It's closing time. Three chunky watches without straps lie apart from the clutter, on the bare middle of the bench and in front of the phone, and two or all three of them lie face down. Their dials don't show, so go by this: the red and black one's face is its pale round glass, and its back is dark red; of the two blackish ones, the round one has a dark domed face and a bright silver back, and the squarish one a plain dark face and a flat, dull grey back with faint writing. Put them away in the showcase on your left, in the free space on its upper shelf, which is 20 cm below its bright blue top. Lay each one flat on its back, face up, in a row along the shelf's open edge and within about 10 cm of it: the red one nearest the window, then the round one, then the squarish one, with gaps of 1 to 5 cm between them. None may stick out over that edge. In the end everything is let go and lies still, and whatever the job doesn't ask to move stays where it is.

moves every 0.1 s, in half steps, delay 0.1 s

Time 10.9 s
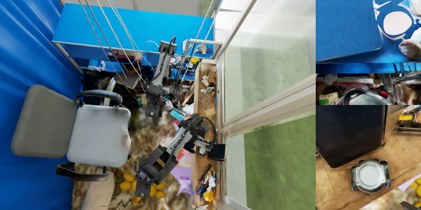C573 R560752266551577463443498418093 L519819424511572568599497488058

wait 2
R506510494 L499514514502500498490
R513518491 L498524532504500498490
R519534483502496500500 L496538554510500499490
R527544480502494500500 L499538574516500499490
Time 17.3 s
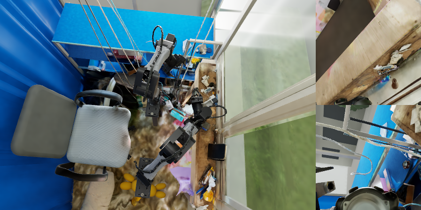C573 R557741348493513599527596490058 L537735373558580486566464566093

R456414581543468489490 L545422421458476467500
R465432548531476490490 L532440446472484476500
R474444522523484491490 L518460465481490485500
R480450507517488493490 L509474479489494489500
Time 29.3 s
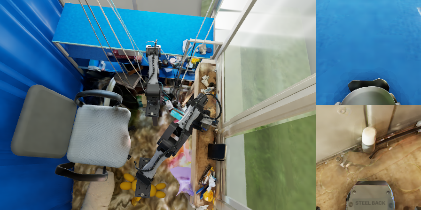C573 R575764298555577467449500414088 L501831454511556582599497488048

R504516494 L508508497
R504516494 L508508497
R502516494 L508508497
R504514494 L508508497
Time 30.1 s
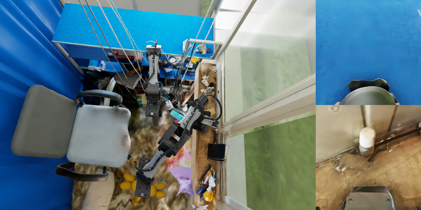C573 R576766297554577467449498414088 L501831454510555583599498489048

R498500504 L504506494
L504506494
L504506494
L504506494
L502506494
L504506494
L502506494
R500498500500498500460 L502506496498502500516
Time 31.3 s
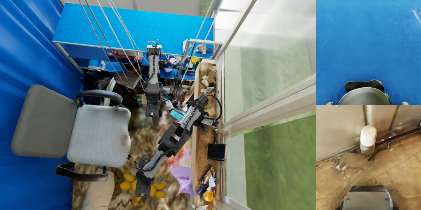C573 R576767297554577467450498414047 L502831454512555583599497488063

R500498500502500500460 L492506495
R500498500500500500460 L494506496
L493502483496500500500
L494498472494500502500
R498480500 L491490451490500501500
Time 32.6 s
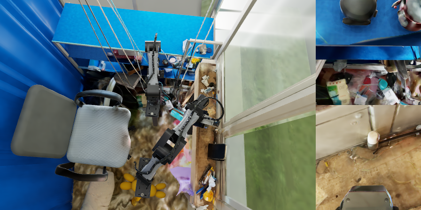C573 R571755300554583487462510408047 L501819421512580559599494489093

R488450591561450494490 L505318492508498505500
R493438598565450492490 L511322487498492498500
R495430600567450490490 L515328483488488493500
R495426600569450491490 L521334479477482484500
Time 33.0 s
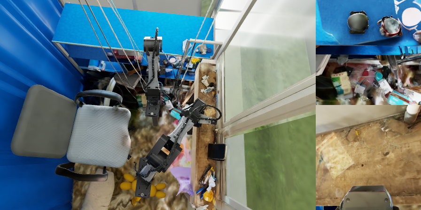C573 R565754308550584519482532407047 L503791417513581557599491489093

R496424596569452491490 L523346461463478479500
R494422596569450489490 L528368438450474475500
R492416596571450489490 L535378424444474472500
R490412596571448489490 L546398405440472468500
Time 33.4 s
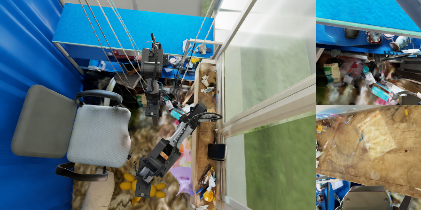C573 R562753317541577550499555416047 L507767415517587545598480502093

R488406595573448487490 L553408395440472466500
R486404593573448487490 L559414392442470464500
R482410591571448487490 L563412398448468464500
R478422587569448489490 L567406404452468465500
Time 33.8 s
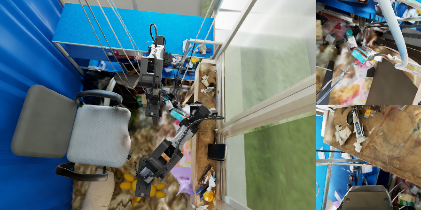C573 R561746326530560574513574434047 L515758401526594520593470520093

R475434580567448490490 L568404408454468463500
R471436574567448492490 L570402412456466463500
R471428572569448493490 L570402414459466461500
R473416578569450491490 L572400415459466461500
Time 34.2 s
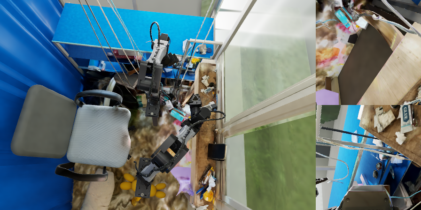C573 R557745336508536593523590463047 L526746385542591496582465546093

R474404584569450489490 L574400415459466461500
R474398590563456486490 L574398417459466459500
R470402592557460486490 L574398419459466459500
R462414588547466489490 L565406430462468463500
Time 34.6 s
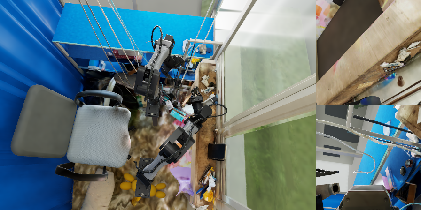C573 R557739348491512599528596491047 L536736371557580481567468566093

R459428579541470491490 L560414442468472466500
R469444548529480492490 L542434467484480475500
R482458523520488493490 L527452488495486482500
R492464505515494493490 L514466501503492486500
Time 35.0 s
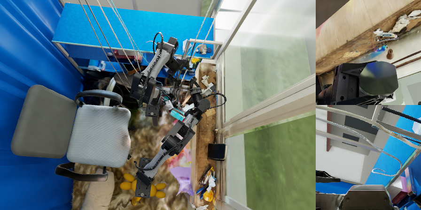C573 R552735358481500598528596505047 L542729363566571475557474578093

R496466504515496493490 L510472507509496489500
R496470504513496491490 L508474507513498489500
R496470504513496491490 L508474507515498491500
R496476504511496493490 L507476509515498491500
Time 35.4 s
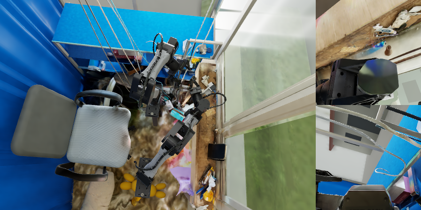C573 R552733358480499598529595507047 L542728362568569475555475580093

R498484504508498495490 L505482510511500493500
R498494502 L505490508506500494500
L504498506
hold
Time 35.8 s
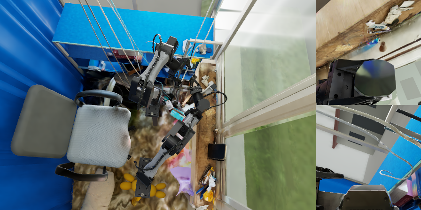C573 R552730358479495598532594512047 L543725363570568479553469579093

hold
hold
hold
hold
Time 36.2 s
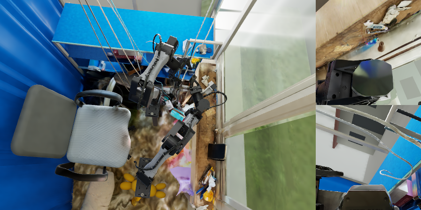C573 R552730358479494598532594512047 L543725363571568479553468579093

L512510495
L527520492
L543532489
L549540491
L546540497502494504500
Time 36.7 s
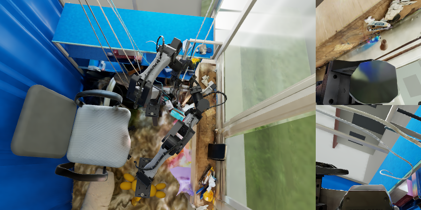C573 R552730358479494598532594512047 L549728360570567475557469577093

L542538505504490502500
L531532510504490502500
L523530512504488502500
L513520513504490504476
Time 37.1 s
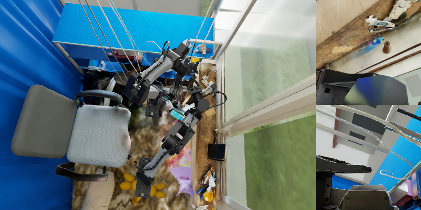C573 R552730358479494598532594512047 L554732359570567476556469577093

L507516513504492504476
L501514510502494504487
L499514508502496504500
L498514506502496504500
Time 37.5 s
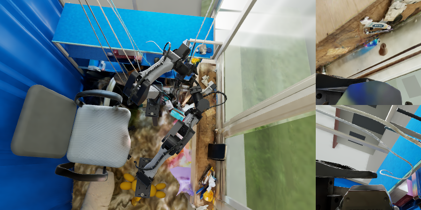C573 R552730358479495598532594512047 L555733359571567477555468578069

L498514506502496504500
L498512504502496504460
L498510502500498504460
L500504500500500502460
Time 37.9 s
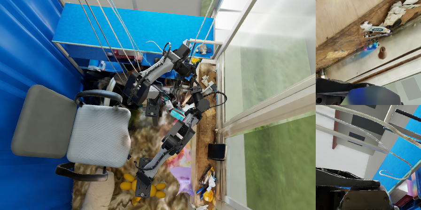C573 R552731358479495598531594511047 L555734360570568479554468578054

L500502500500500502460
L500502500500500502460
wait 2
R498496500
R498496500
R498496500
R498496500
R498496500
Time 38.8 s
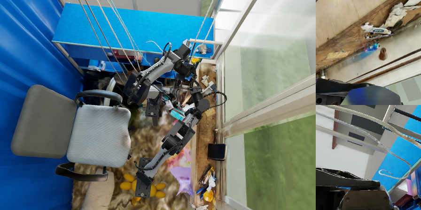C573 R552731358479495598531595511047 L555734360570569479554469578054

R498496500
R498496500
R498496500
R498496500
R498496500
R498496500
R498496500500498498532
R498496500500498498532
R498496500500500498527
R506500500 L500494500
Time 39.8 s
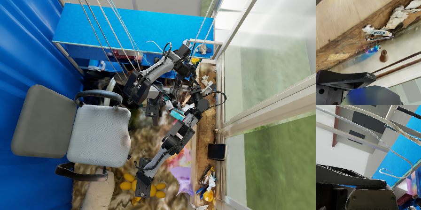C573 R551731358478495597533594513077 L555735360569570479554470578054

R510500499498504504500 L502492500
R508500499498502506500 L502492500
R508500499498502506500 L502492500
R508500499 L502492500
R511502479 L483502519510506503490
R515504457 L461514537519512509490
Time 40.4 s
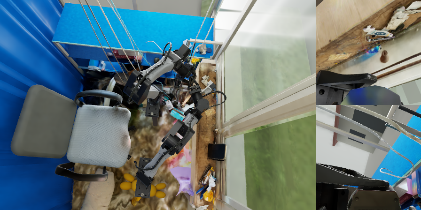C573 R551731358477495597532594513077 L555735360568570479555470578054

R517504429 L432532564535518518490
R526490406 L409550576544526529490
R527468396509500493500 L392560583552532536490
R523458395511498491500 L386564587555538540490
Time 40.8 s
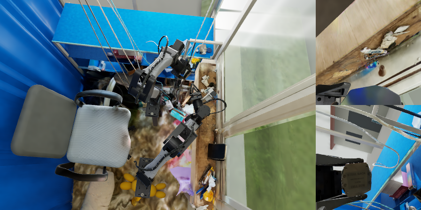C573 R555737346480499598527596507077 L544739373561578488561463570054

R512460411511496489500 L382564588557540544490
R505466424509494491500 L382562590557542544490
R497472454509494491500 L381562594557542546490
R493474478507494492500 L383562598559542546490
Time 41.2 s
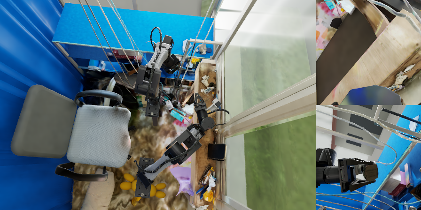C573 R558736333481497598528595509077 L527747387546589503576459551054

R493474491507496492500 L383566600559540546490
R494476496504496494500 L381568598557540548490
R494478496504498496500 L383574598557538548490
R496478496504498496500 L387576601557538548490
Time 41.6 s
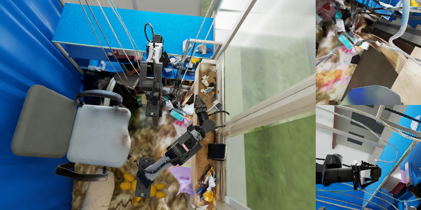C573 R558735332479496598530595510077 L513754399532593519588463531054

R498480496 L398592593557536546490
R498484498 L406604588557536544490
R498494498 L416620581559534542490
L420622581561532542490
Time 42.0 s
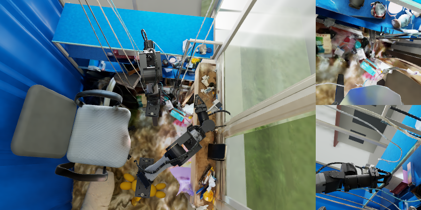C573 R557732332478495597531594512077 L499771408521592533596474511054

R500504500 L426614585563528540490
R500504500 L429602595568524539490
L437586602566518532490
L445576601560514526490
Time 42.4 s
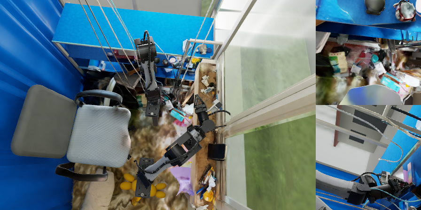C573 R557732332478494597531594513077 L489800413514588546599486495054

L451566601555510520490
L455560597551508513490
L465552576541506511490
L475550550532504508490
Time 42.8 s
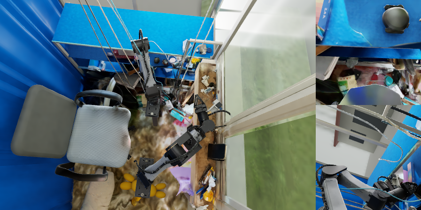C573 R557732332478494597531594513077 L483816425512578561599492491054

L486524527522504505490
L493504514516504505490
L496490502510502505490
L496492498508502505490
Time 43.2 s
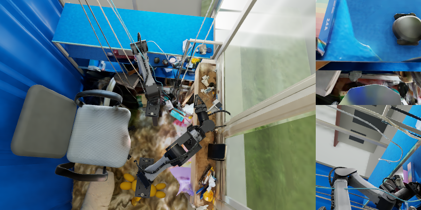C573 R557732332478494597531594513077 L482820429512574566599494489054

L496496496506500504490
L496496494
L499500492
L499502490
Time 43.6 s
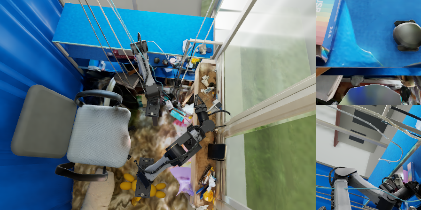C573 R557732332478495597531594513077 L482819430511572569599496488054

L499504492
L498504494
hold
hold
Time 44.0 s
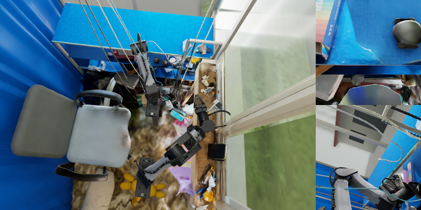C573 R557732332478495597531594512077 L482819429511572568599496488054

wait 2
L499512514502500500490
L498524530
L501538552510500499490
L503542568514500497490
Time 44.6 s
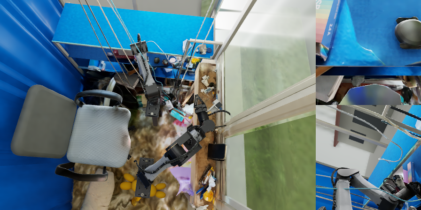C573 R557732332478495597531594512077 L481822432510571570599497488054

L507538573518500495490
L517530577520500493490
L519516579522500493490
L519510579522500493490
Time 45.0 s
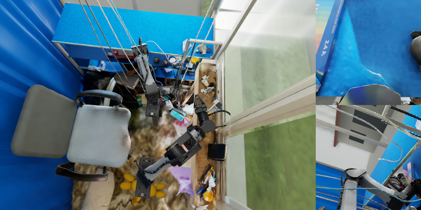C573 R557732332478495597531594512077 L481830443511564576599498487054

L516506567518498493490
L512506557514498495490
L511506541508498495490
L510508527504498494490
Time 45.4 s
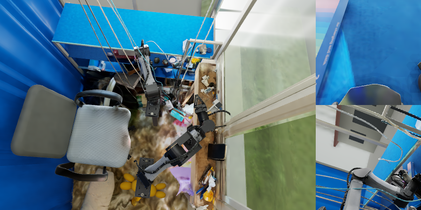C573 R557732332478495597531594512077 L482831453511556582599498487054

L509510513
L510510505
L510510501
L510510501
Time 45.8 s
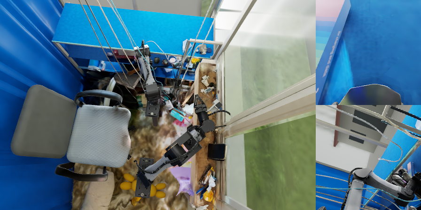C573 R557732332478495597531594512077 L482831454511555583599498488054

L510510501
L510510499
L508510497
L506510494
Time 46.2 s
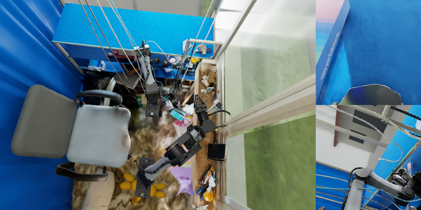C573 R557732332478495597531594512077 L482831455512554583599497488054

L504510494
L502508494
L502508494
L503508492
L502508494
L502508494
L502508494
L502508494
L502508494
L502508494
L502508494496500500516
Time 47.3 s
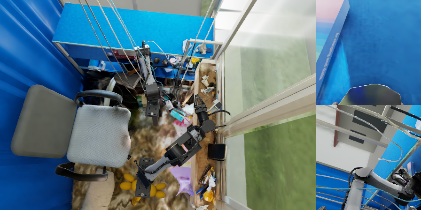C573 R557732332478495597531594512077 L482831455512554583599497488054

L502506494496500500516
L502506494496500500515
L494506494
L492504493
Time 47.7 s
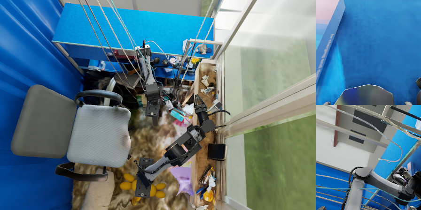C573 R557732332478495597531594512077 L484831455513554583599497487068

L492504493
L491500483496498500500
L490498471494500500500
L487488459490500501500
L480480445486498501500
L478468432480498501500
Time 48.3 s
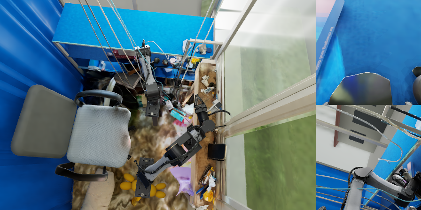C573 R557732332478495597531594512077 L483831449512559580599497487069

L476456432478498503500
L488432435480500503500
L497404448487502507500
L509362483503504510500
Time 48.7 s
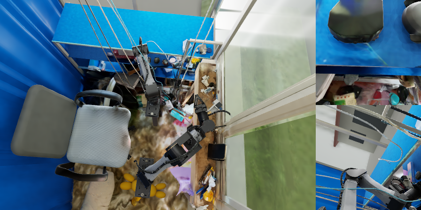C573 R557732332478495597531594512077 L484832429514576563599490490069

L516342503515504513500
L519350517521504513500
L525366518521504511500
L510404533523500510500
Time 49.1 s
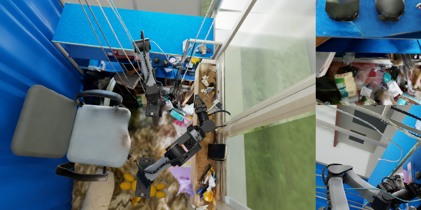C573 R557732332478495597531594512077 L489816418514582555599491489069

L497428550526498508500
L488446557526496506500
L488448563528498506500
L488446565530498506500
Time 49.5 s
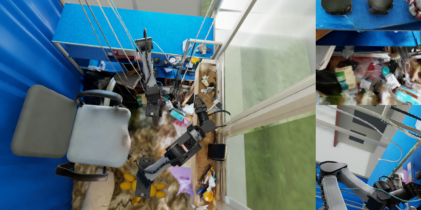C573 R557732332478495597531594512077 L491813414512585552599492489069

L489444569532500506500
L490446565532500504500
L492456554526500504500
L496472536518500503500
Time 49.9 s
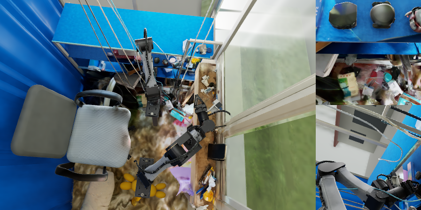C573 R557732332478495597531594512077 L489808420510580559599495489069

L497484520512500501500
L499492510506500500500
L500496504
hold
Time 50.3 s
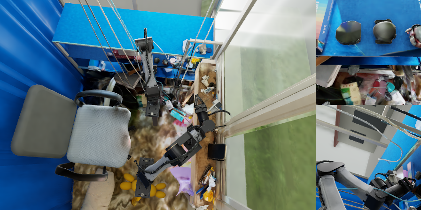C573 R557732332478495597531594512077 L489806423510577563599496489069

hold
hold
hold
hold
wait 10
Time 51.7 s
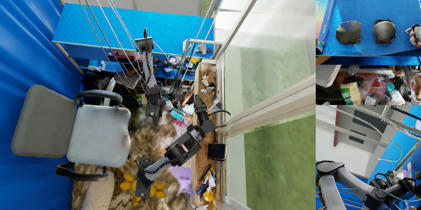C573 R557732332478495597531594512077 L489806423510577563599496489069

hold
hold
hold
hold
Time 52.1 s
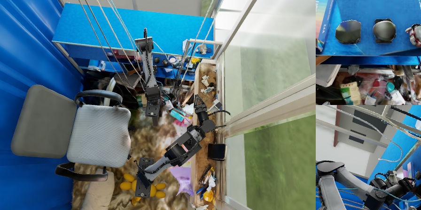C573 R557732332478495597531594512077 L489806423510577563599496489069

done
